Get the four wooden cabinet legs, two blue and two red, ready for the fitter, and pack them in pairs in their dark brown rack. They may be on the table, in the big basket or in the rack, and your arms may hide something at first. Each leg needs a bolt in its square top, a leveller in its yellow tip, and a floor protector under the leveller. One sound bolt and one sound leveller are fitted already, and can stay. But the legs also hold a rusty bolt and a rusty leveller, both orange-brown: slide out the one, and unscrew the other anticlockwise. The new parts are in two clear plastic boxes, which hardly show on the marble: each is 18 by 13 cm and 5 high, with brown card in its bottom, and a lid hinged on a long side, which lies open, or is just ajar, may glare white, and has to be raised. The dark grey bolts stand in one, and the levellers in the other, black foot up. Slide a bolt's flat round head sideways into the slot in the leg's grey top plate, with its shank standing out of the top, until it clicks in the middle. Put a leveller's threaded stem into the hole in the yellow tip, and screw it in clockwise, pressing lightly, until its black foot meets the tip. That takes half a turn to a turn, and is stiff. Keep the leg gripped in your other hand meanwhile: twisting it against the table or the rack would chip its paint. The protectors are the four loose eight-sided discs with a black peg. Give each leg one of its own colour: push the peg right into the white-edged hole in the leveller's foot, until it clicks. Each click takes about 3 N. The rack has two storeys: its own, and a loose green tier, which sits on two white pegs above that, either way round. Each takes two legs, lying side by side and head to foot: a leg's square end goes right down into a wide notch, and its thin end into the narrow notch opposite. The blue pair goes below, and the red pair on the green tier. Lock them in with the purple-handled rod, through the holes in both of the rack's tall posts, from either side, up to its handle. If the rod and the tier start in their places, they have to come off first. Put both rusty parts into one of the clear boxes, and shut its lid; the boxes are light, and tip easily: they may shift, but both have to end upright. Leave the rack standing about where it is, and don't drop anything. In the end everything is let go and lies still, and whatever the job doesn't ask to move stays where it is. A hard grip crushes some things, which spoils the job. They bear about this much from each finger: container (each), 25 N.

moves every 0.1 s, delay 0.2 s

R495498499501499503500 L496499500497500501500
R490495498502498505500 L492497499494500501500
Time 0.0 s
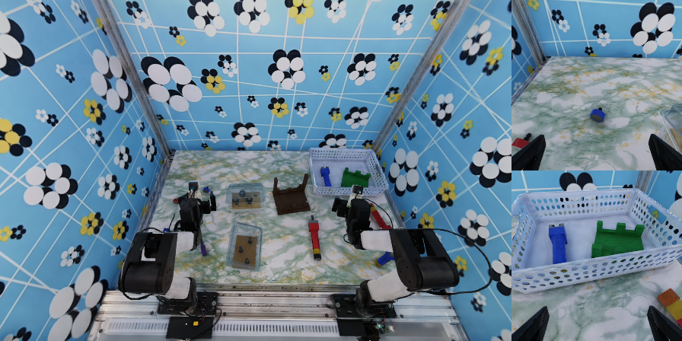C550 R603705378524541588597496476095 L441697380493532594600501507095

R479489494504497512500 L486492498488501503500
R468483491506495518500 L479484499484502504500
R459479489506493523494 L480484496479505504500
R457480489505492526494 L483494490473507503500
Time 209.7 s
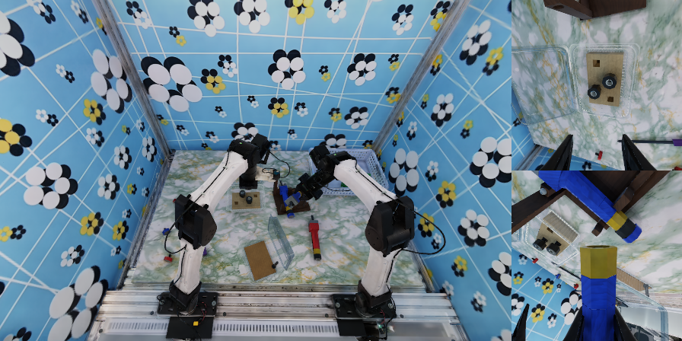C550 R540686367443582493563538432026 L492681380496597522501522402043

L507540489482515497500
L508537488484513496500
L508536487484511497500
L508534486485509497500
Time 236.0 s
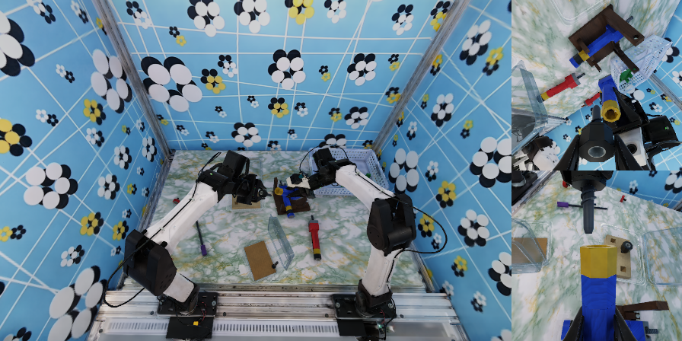C550 R531683371417556494479479596026 L509668361567569527515452586028

L506482505506499495490
L506481505506499496490
L505482504506499496490
L505482503505500496490
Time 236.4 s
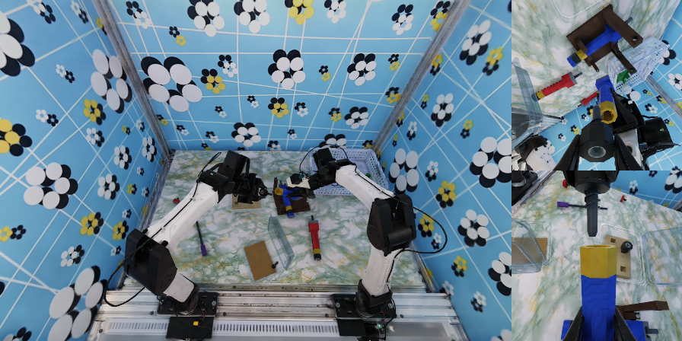C550 R531683371417556494479479596026 L509668362567569528513452587028

L504480503506500496490
L504480503506500496490
L504480503506500496490
L503480503506500496490
L503481502505500496490
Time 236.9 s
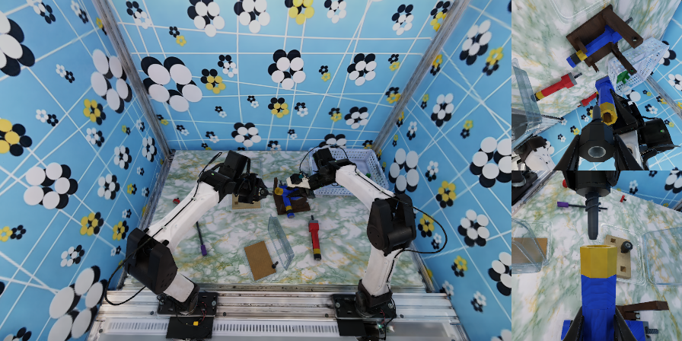C550 R531683371417556494479479596026 L510668362567568528513452587028

L502483501505500497490
L501485500504500497490
L500489499503500498490
L500495500
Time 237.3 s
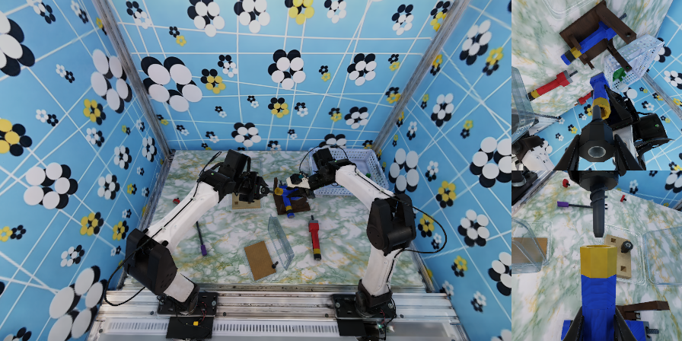C550 R531684371417556494479480596026 L510665363569566531511448585028

L500500500
L500502500
L500503500
L500502500
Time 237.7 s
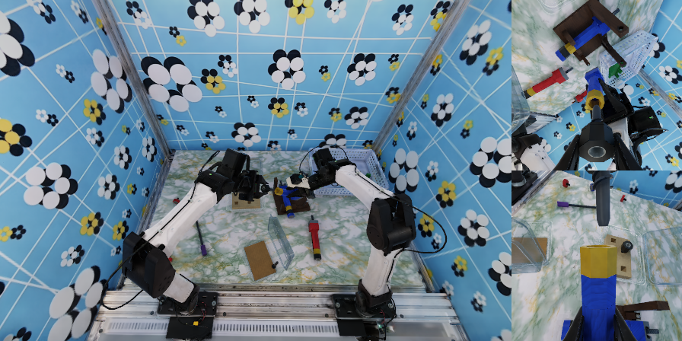C550 R531684371417556494479480596026 L510663363570564532511447584028

L500503500
L500503500
L500502500
L500502500
L500502500
L500502500
L500502500
L500502500
L500502500
L501503500
L502503500
L504504500
L506506500499501500490
L506506501
L505506503
L504505502
L503503502
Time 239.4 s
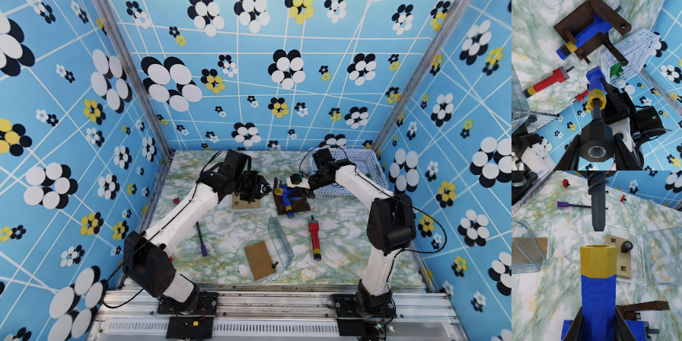C550 R531684371417556494479480596026 L512664362570565531511447584028

L502502501
L502503502
L502503502
L501503502
L500503501
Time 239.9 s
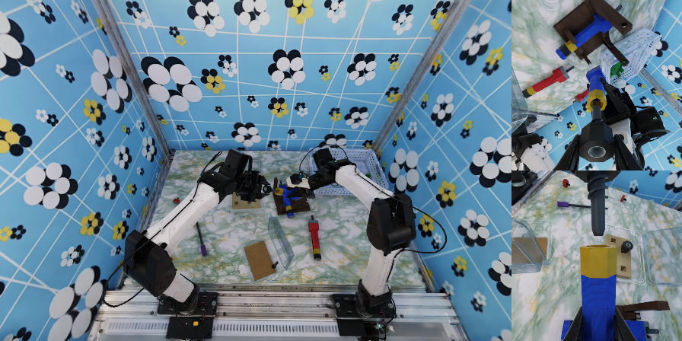C550 R531684371417556494479480596026 L513664363570564531511447584028

hold
hold
L499502499
L499502499
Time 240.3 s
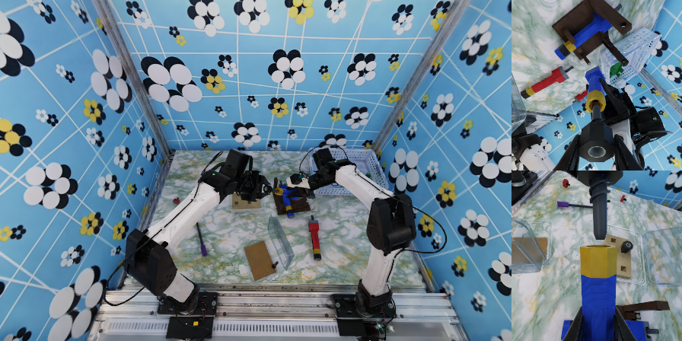C550 R531684371417556494479480596026 L513664363570564531511447584028

L499502499
L499502499
L499502499
hold
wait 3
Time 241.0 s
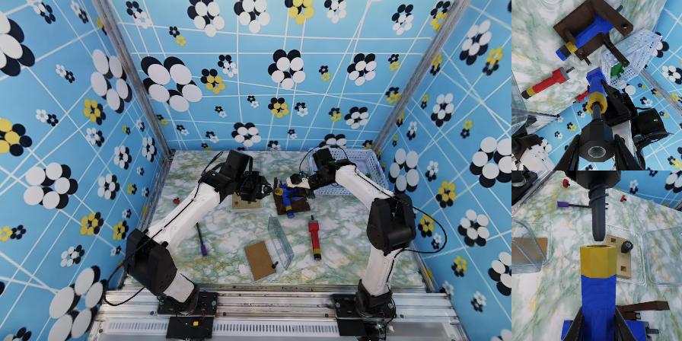C550 R531684371417556494479480596026 L513665363570565531511447584028

L501499500
L501500500
L502501501
L503502501
L506504503
L508506504
L511511506
L513513507
L511512507
L510509507
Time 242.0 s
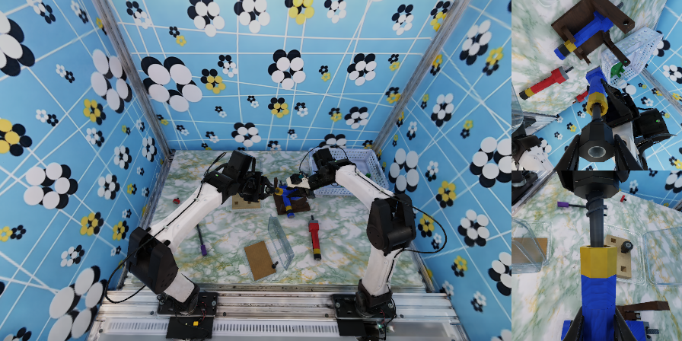C550 R531684371417556494479480596026 L516667363570565531512447584028

L508508507
L508508506
L508509506
L507508505
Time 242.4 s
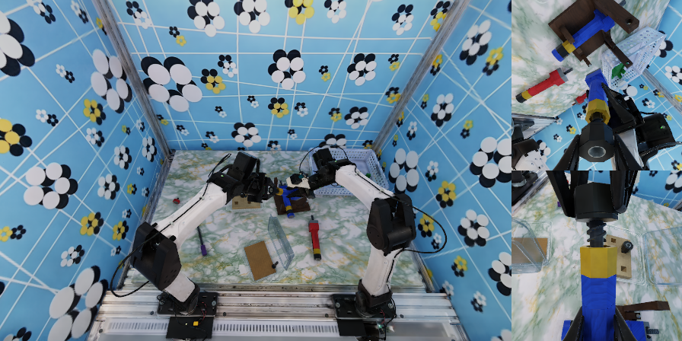C550 R531684371417556494479480596026 L518669365570564531512447584028

L506508504
L507508504
L507508504
L507508504
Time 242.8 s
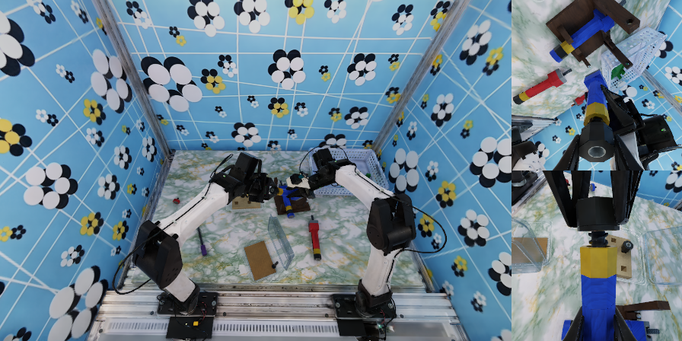C550 R532684371417556494479480596026 L519670365570564531511447584028

R499499499 L506507503
R498499499 L506507503
R498499499 L506507503515515507490
R499499499 L506507503530529514490
R498498498 L505506503544541520490
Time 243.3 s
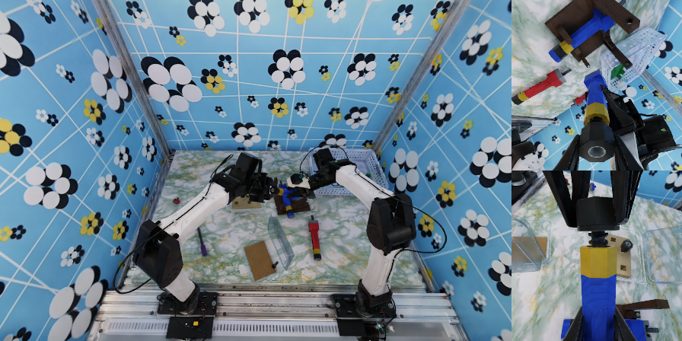C550 R532684372418556494479479596026 L519670365570564531513446583028

R497497497 L505505502551547523490
R497496497498500502490 L505504502555550525490
R497497497498500502490 L505504502557552526490
R497497497 L505503502559553526490
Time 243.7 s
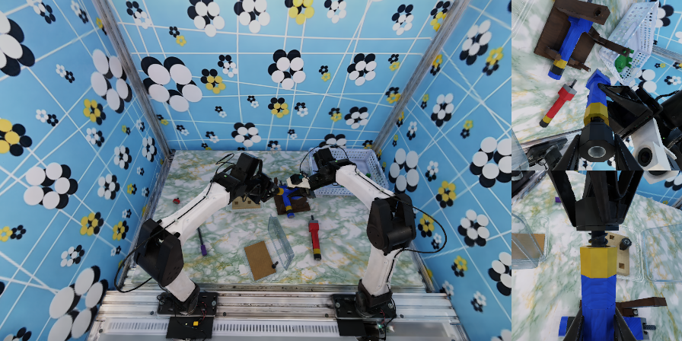C550 R532684372418557495479479595026 L520671366570565530550425544028

R497497497 L505503502559554526490
R497497496 L505503502560555526490
R497497496 L505503502560555526490
R497498496 L505503501560555526490
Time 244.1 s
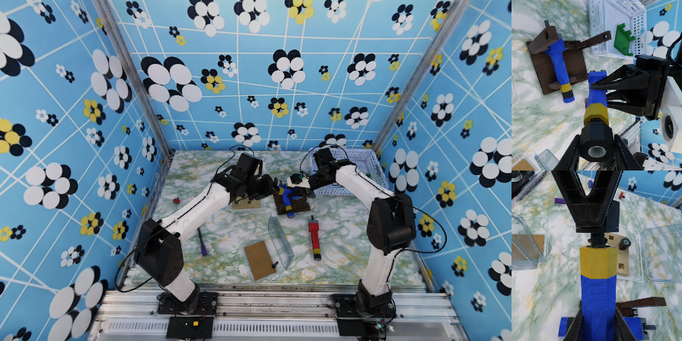C550 R532684373418557495480478595026 L520671366569565530572435474028

R498498497 L505502501559555526490
R499498497 L505501501560555526490
R499498498 L505501501559555525490
R499498498 L506500501559555525490
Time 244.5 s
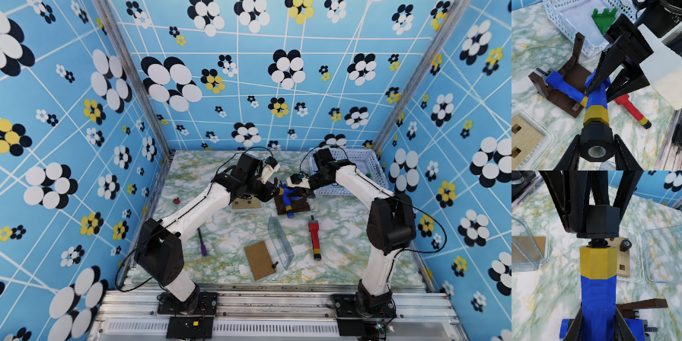C550 R532684372417556494479478595026 L520671366569566530554482418028

R499498499 L506500500559555525490
L506500500559555525490
L506500500559556525490
L506500500559556525490
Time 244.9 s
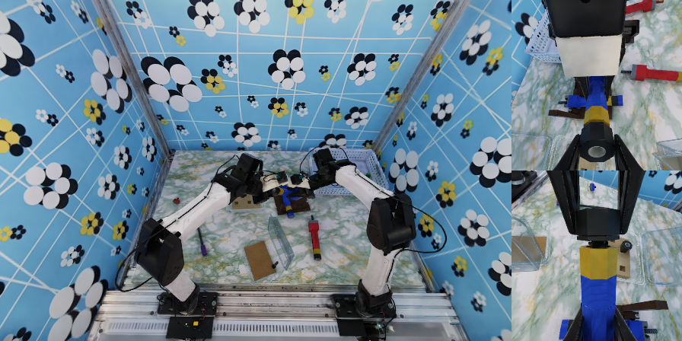C550 R532684372417555494479479595026 L519671366568567531505538407028

L506500499559556525490
L506500499543541518490
R501498501 L506500499527527511490
R501498501 L506500499515516505490
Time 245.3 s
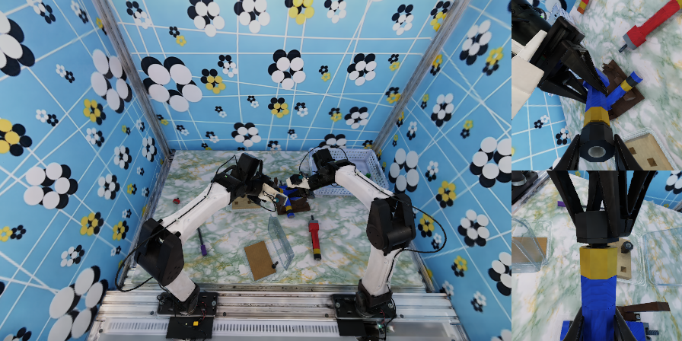C550 R531684371417556493478479595026 L519672366567567532454571447028

R501498501 L506501499508510502490
R501498501 L506501499505507501490
R501498501 L506501499503505500490
R501498501 L505501499502504499490
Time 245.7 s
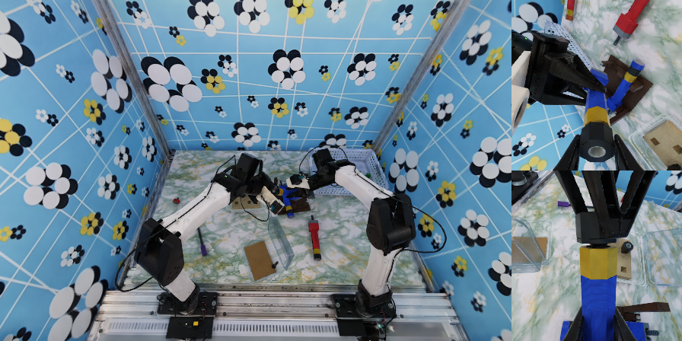C550 R531684371417556493478479595026 L519672366567567532446574460028

R501498501 L505501499501503499490
R501498501 L506501499
R501499501 L504500499
R501498501 L503499499
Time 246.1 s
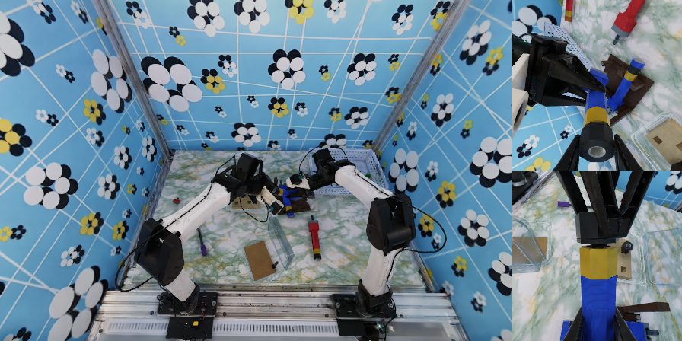C550 R531684371417556493478479595026 L519672366567567532445574462028

R501498501 L501498499
R501498501 L500497499
R501498501 L500497499499502498516
R501498501 L500498498499502498516
R501498501 L501498498499502498514
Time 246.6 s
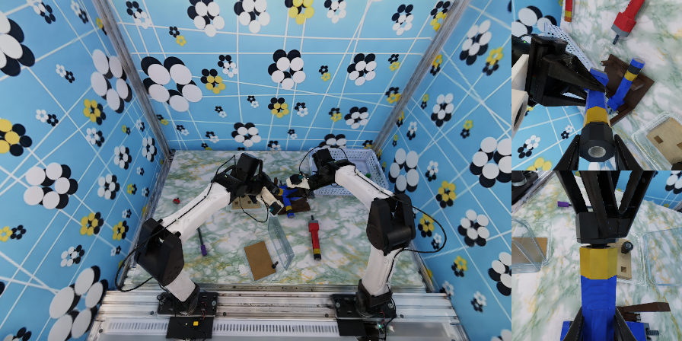C550 R531684371417555493479481596026 L519671366568566532444575463035

R504500503503499500490 L500498498
R505500504505499499490 L500499497
R505500504505499499490 L500499497
R503500503505498499490 L499500498
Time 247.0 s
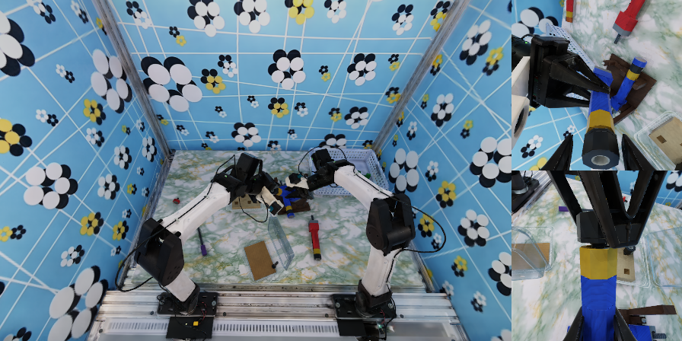C550 R530684370417555492480484597026 L520671366568566532444575465043

R503500503504499499490 L499500498
R503500503503500499490 L499500498483485493500
R503500503 L499501499467471487500
R503500503 L498501499453459481500
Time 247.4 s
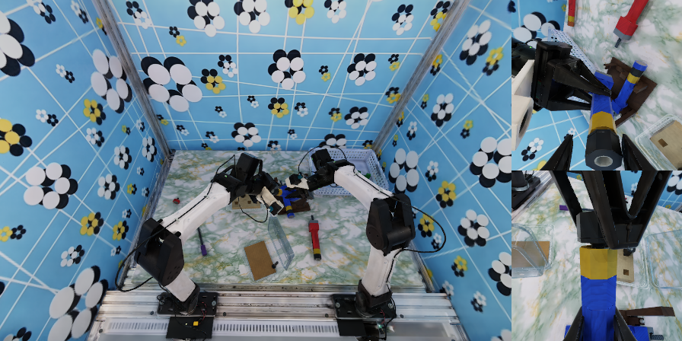C550 R530684370417555492478481596026 L520671365570565530446575462043

R502500502 L498501500447452478500
R501500502 L499500500444449476500
L499499501442448475500
L498499502441447475500
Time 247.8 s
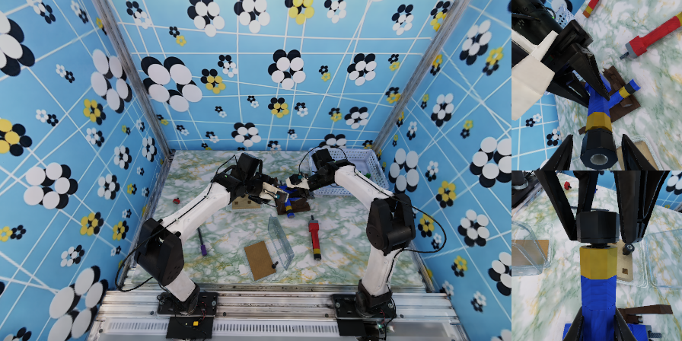C550 R531684371417555493478480596026 L520671365570566529484554417043

L498499501441446475500
L499499501441446475500
L499497501442446475500
L499497502442446475500
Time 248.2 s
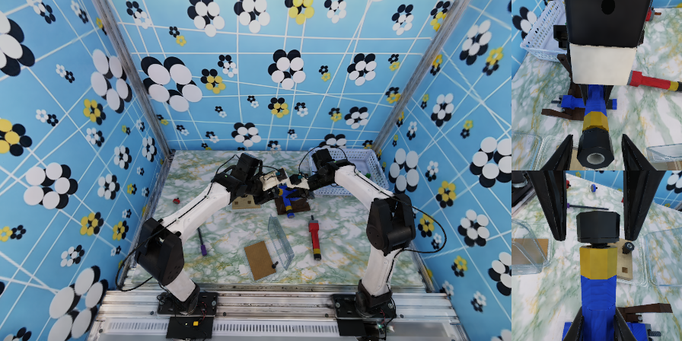C550 R531684371417556493478480596026 L520671365570566528537500407043

L499497503442446475500
L499496503443446475500
L499496503443446475500
L499496503443446475500
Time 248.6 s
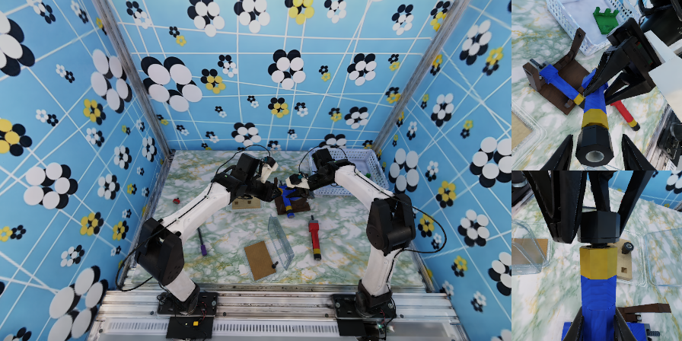C550 R531684371417556493478480596026 L520672365570566528569446452043

L499496504443446475500
L499496504459460482500
L499496504475474489500
L499496504488486495500
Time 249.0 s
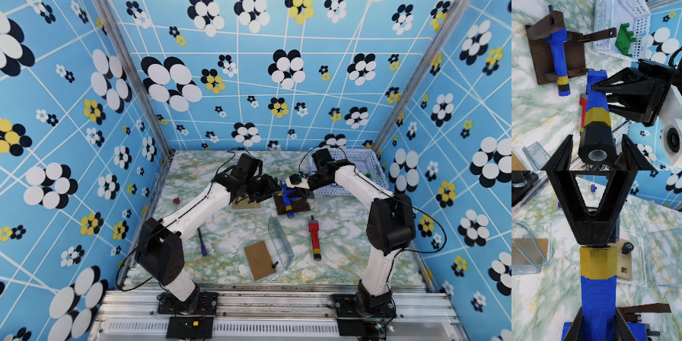C550 R531684371417556493479480596026 L520672365571565528561424521043

L499496504495492498500
L499496505498495499500
L498496505500496500500
L498496505501497500460
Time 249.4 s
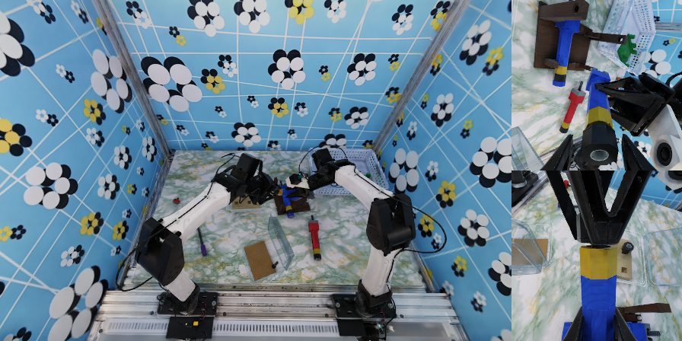C550 R531684371417556493479480596026 L520672365571565528555425536043

L499496504502498500460
L499497503502499501473
L499497503502499501473
L499497503502500501473
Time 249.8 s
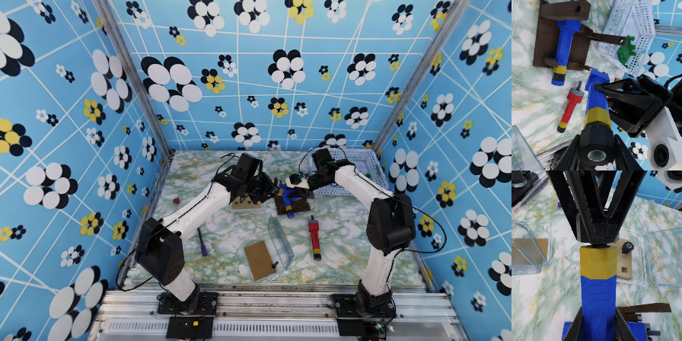C550 R531684371417556493479480596026 L520671365571565528554425538028

L499498503
L500498502
L501499502
L501499502
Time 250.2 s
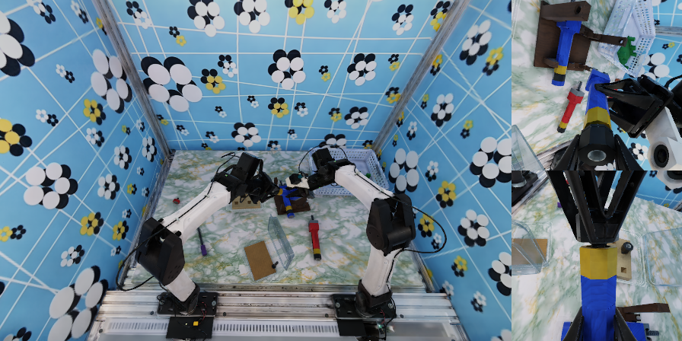C550 R531683371417556493479480596026 L520671365570565528554425538028

L502500502
L502500502
L502501502516513506490
R500501498 L502500502530526512490
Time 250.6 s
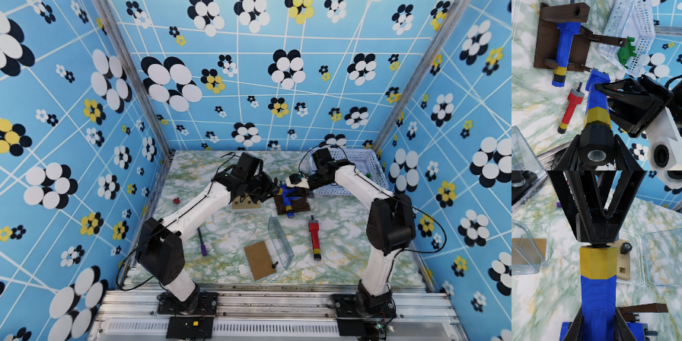C550 R531683372417556494479479595026 L520671365570565529555425537028

R500501498 L501501502542537517490
R500501498 L501500502548542520490
R500501498 L501500502551545521490
R500502498 L502499502553547521490
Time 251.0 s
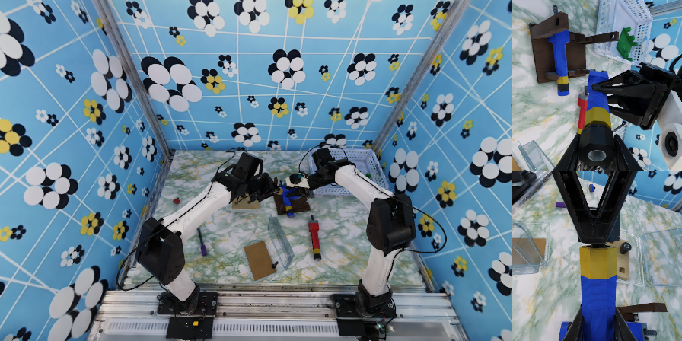C550 R531683372417555494479479595026 L520671365570566529569428497028

R500502498 L502499502539535515490
R500502498 L502499502525523509490
R500502498 L503498501514512504490
R500502498 L503498501508507501490
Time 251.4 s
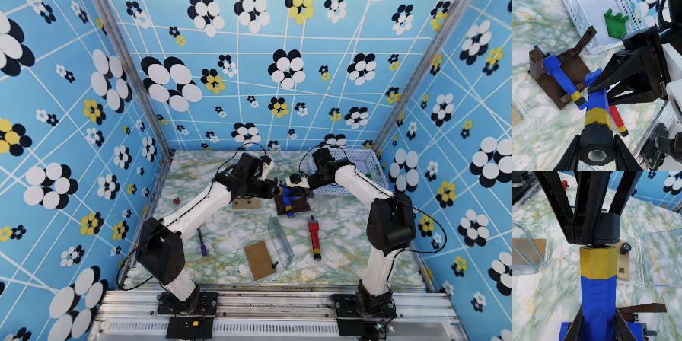C550 R531683372417555494479479595026 L520672365569567529570451447028

R501502498 L503498501505504499490
R501502499 L503498501503502499490
R501502498 L503498501502502498490
R500502498 L503498501
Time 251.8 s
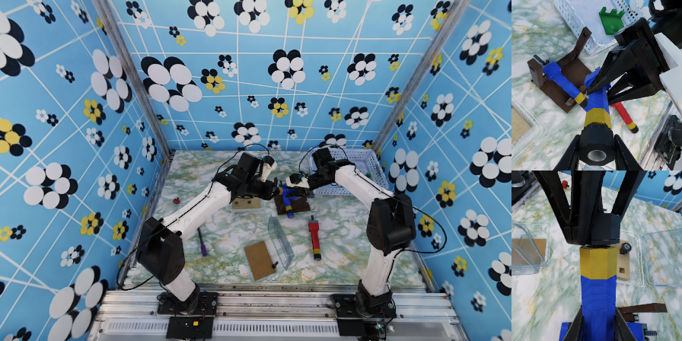C550 R531683372417555494479479595026 L520672365568567529568456441028

R500502499 L502498501
L503498501
L503497501
L502497500
